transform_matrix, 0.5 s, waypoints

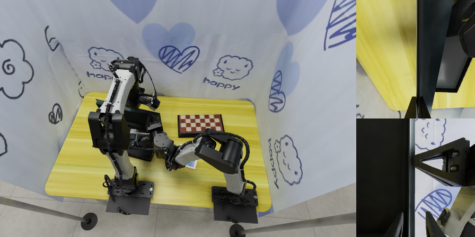R 276 165 188, 92 39 4, -5 2 100, 29. L 321 240 196, 6 7 -100, -98 19 -5, 3. Camera -185 24 889, 55 2 -83, 7 -100 2
right matrix: -0.393 -0.053 0.918 0.276 0.919 0.020 0.395 0.165 -0.039 0.998 0.041 0.188; gripper: 0.029
left matrix: -0.183 -0.981 0.063 0.321 -0.980 0.187 0.073 0.240 -0.084 -0.048 -0.995 0.196; gripper: 0.003

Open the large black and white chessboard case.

right matrix: -0.367 -0.042 0.929 0.295 0.929 0.027 0.369 0.171 -0.040 0.999 0.029 0.183; gripper: 0.022
left matrix: -0.183 -0.981 0.066 0.322 -0.979 0.188 0.079 0.241 -0.090 -0.051 -0.995 0.196; gripper: 0.000
